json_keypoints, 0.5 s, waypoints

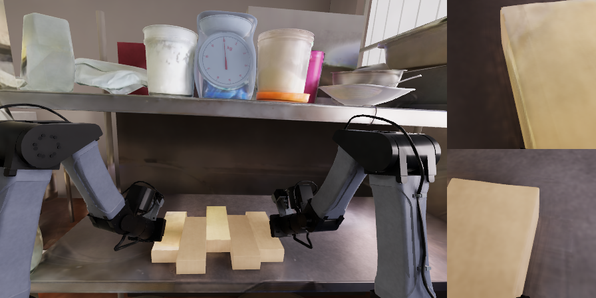R 425 -218 31, 78 25 -57, 24 -97 -9, 0. L 409 172 15, 74 -22 -63, -21 -97 9, 0. Camera -235 0 441, 98 -5 -20, -4 -100 4
{"right": {"points": [331.4, -248.1, 100.2, 422.5, -208.5, 32.2, 427.4, -227.8, 30.4]}, "left": {"points": [320.2, 198.3, 91.5, 407.1, 162.0, 16.4, 411.3, 181.5, 14.5]}}

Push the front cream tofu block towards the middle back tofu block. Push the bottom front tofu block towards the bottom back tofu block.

{"right": {"points": [326.4, -248.5, 102.2, 417.6, -208.9, 34.2, 422.5, -228.2, 32.5]}, "left": {"points": [318.8, 195.9, 92.3, 405.9, 159.3, 17.6, 410.1, 178.8, 15.7]}}
